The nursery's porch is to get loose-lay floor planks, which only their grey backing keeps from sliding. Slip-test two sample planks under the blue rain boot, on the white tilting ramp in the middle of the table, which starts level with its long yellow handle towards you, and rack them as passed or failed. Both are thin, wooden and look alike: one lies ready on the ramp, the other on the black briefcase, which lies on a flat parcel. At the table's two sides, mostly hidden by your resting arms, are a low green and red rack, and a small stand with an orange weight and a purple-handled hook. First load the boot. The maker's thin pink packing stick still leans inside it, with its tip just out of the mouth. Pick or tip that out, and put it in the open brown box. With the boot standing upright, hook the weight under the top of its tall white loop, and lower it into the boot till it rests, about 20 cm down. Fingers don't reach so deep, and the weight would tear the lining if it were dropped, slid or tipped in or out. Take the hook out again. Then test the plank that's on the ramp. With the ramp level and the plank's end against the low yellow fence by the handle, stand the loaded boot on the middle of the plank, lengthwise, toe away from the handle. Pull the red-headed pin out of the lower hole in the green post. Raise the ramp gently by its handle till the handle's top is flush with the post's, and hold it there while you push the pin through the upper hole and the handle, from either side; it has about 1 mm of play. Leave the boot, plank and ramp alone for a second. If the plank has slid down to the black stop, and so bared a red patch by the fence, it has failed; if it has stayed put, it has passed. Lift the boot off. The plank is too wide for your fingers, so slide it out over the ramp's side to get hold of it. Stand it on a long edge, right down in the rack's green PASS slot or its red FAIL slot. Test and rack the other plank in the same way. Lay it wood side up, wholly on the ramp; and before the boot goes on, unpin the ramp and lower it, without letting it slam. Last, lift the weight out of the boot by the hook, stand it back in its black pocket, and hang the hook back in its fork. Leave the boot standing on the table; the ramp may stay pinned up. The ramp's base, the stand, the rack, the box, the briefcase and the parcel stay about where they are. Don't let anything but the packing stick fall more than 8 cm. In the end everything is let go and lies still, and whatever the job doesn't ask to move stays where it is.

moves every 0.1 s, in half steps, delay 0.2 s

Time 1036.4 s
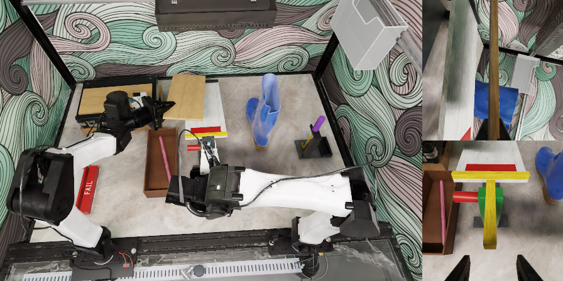C558 R497661329496568573600498507046 L468662388576522561508403525008

L464490449496504530494
L465506446491506533494
L461518439487506537494
L465524446485504531494
L459508440491504533494
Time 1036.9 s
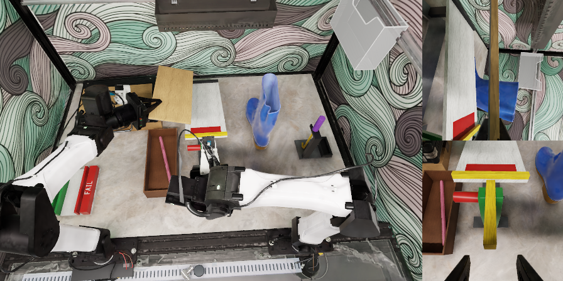C558 R497661329496568573600498507046 L458651379571532562527405517008

L456504438493504536494
L460510445491502533494
L450506441491500537494
L444510437490500540494
L445516444489500538494
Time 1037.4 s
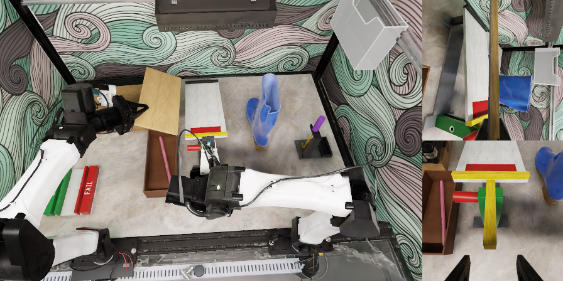C558 R497661329496568573600498507046 L450645370566542563544411513008

L438518443490500540494
L434522441491502542494
L440526447491502537494
L434524445491502537494
L432524444492502539494
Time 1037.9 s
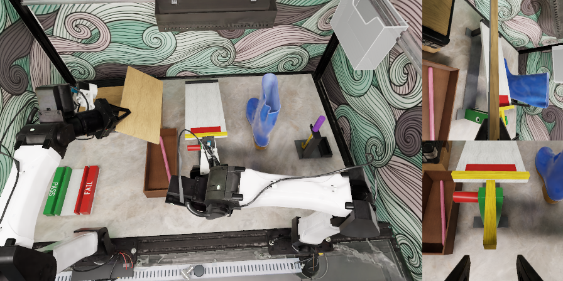C558 R497661329496568573600498507046 L437642363553553566563423511008

L435526450493502536494
L431528452493502536494
L430532450493504536494
L432532453494504533494
L430534454495506535494
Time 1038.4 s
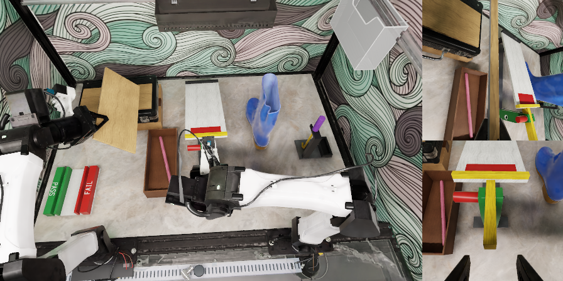C558 R497661329496568573600498507046 L422641357539560569578438510008

L430534454496506534494
L432534458495506532494
L434534452495508532494
L439538449493510532494
L442540446493510529494
